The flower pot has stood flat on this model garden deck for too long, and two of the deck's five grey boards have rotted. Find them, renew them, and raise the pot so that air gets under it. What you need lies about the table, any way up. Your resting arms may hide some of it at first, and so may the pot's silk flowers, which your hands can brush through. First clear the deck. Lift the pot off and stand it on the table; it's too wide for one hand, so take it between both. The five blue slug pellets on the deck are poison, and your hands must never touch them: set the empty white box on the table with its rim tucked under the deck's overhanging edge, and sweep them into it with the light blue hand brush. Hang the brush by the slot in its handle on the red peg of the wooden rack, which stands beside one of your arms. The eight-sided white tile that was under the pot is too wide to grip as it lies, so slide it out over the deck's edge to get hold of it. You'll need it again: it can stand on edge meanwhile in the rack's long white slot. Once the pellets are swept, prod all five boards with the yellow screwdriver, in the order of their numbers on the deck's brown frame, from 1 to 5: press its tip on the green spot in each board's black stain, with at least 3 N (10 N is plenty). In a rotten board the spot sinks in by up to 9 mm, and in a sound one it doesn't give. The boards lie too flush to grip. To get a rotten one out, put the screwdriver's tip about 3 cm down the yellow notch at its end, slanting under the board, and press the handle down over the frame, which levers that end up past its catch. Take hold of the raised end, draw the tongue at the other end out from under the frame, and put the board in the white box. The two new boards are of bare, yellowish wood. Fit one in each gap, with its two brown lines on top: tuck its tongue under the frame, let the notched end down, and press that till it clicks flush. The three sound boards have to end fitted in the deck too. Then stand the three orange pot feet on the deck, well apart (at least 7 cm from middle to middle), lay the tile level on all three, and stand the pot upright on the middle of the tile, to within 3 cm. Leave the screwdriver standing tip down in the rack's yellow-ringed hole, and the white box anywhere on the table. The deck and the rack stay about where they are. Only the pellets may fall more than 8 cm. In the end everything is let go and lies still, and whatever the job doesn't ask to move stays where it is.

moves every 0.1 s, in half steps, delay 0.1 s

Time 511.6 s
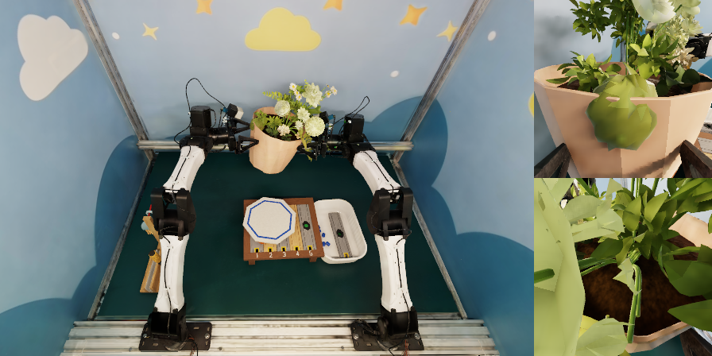C550 R532658424403514522524512596092 L492651424596512526527495404091

R471380399522488505500 L540428391509524496500
R469400382520486504500 L534448374506524495500
R468414376522488505500 L529460367509522496500
R467422378527488505500 L527464373515522495500
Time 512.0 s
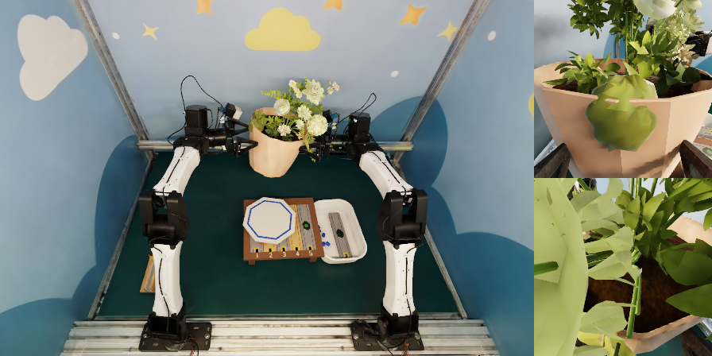C550 R532651412403515521523514596092 L492645413596513525526492404091

R467428381531488505500 L525468374517522494500
R469432382531488505500 L521472375517522494500
R470434408532488507500 L524472400519522493500
R472436407532488507500 L522474401519522493500
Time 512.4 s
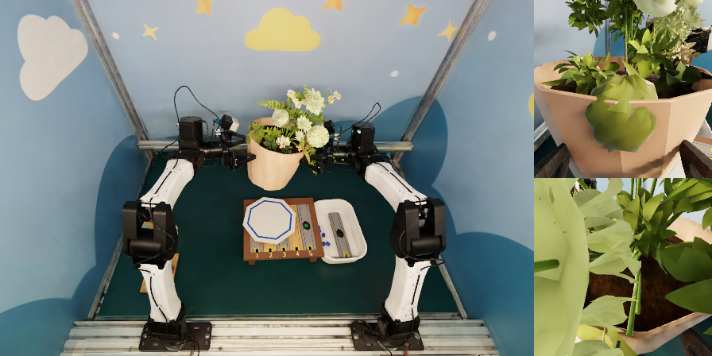C550 R531650397403516521523515596092 L490645398596514525527491404091

R471440401530488508500 L518478397519524493500
R473448385527488505500 L515484381513524494500
R473442404528488507500 L517478399514524493500
R475438404530488508500 L514474397516524492500
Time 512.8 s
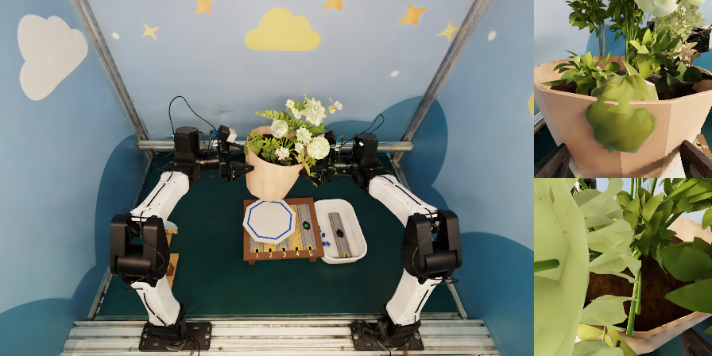C550 R530650386404516522524514596092 L489645387596514525527491404091

R475442399530488508500 L510480394516524492500
R474454384526486508500 L505490378513524494500
R478450405526486508500 L508486399514524493500
R478450406526486508500 L506484400514524493500
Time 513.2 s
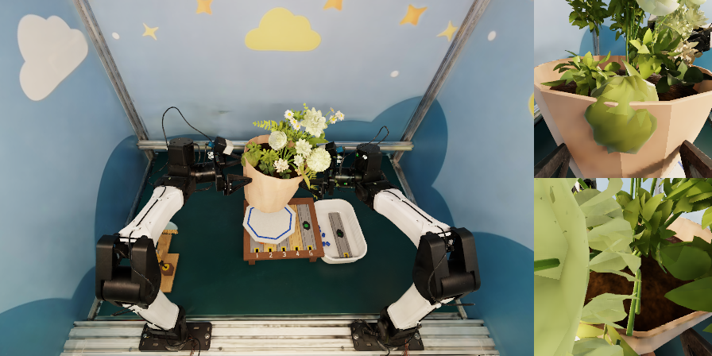C550 R529650375404516522524513596092 L488645376596514525527492404091

R480454401526486508500 L504490395514524493500
R481462388523486507500 L500498381510524493500
R482458409524486509500 L503492403512524492500
R486476432524486509500 L505510425512524492500
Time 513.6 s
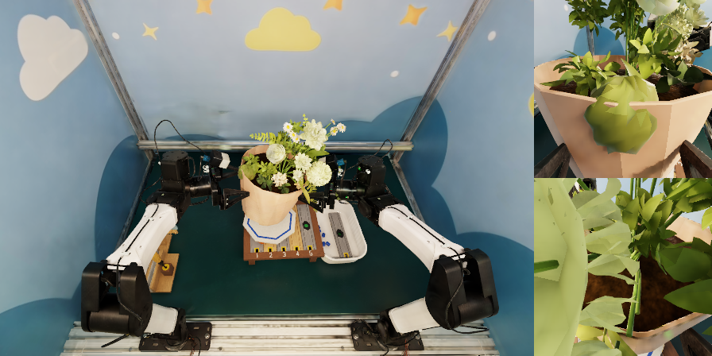C550 R527650363404516522524512596092 L487645364596513526527494404091

R488502446524488509500 L507534439510524493500
R488522455521488508500 L508556450506524495500
R488520464521488508500 L509554458508524494500
R490498474527486511500 L509532467514522493500
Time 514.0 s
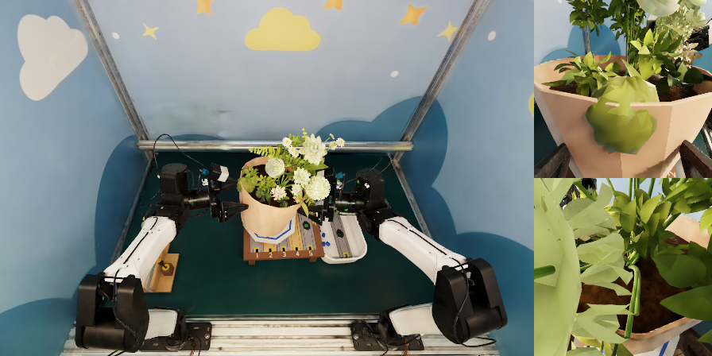C550 R527657356404517522524513596092 L486652357596514525526493404091

R491494480527488511500 L510530469514522491500
R490506478522486510500 L511536471508522494500
R491516480518486505500 L511540473504522494500
R491516480513486505500 L511534473502522495500
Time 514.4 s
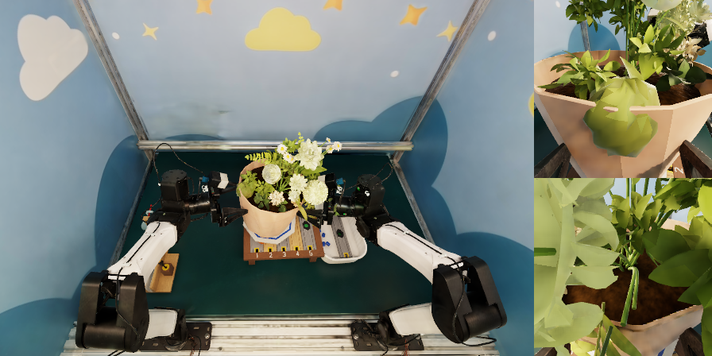C550 R526658356403512523524506597092 L486655357596512525526499403091

R492514477508486503500 L512530470499522494500
R521508479505486502500 L484518475497522495500
R545502483503488501500 L461508478497522495500
R548502484503488501500 L460504481497520495500
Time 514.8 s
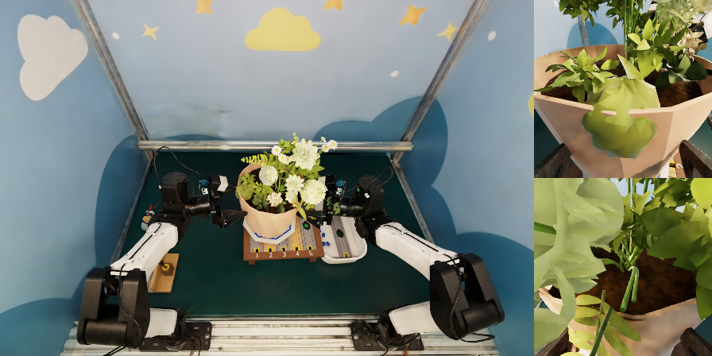C550 R526658356403510521521502598092 L485658356597511523523500403091

R557504495 L450498497498512496500
R561502503 L445508506495504498500
R560500505 L440518513490498498500
R554496506 L446528507486496498500
